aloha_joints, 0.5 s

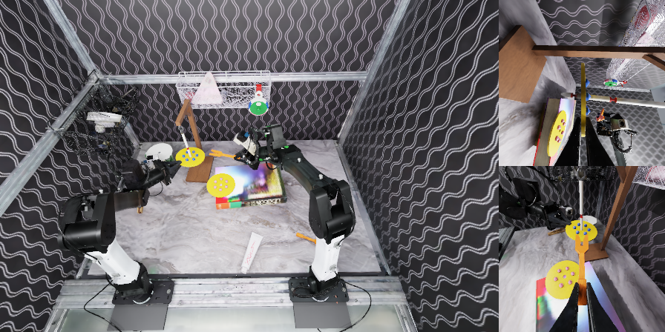R joints 20 108 90 -21 -47 -31, 430 -22 234, 26 87 -43, 96 -29 0, 12. L joints 7 100 46 43 51 -84, 445 229 178, 71 -69 -13, 11 -7 99, 5. Camera -126 -70 867, 63 0 -78, -1 -100 -1
[0.124, 1.744, 0.794, 0.751, 0.884, -1.457, 0.06, 0.345, 1.891, 1.568, -0.365, -0.820, -0.548, 0.13]

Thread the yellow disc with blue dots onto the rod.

[0.131, 1.646, 0.860, 0.787, 0.913, -1.601, 0.00, 0.345, 1.891, 1.568, -0.365, -0.820, -0.548, 0.00]
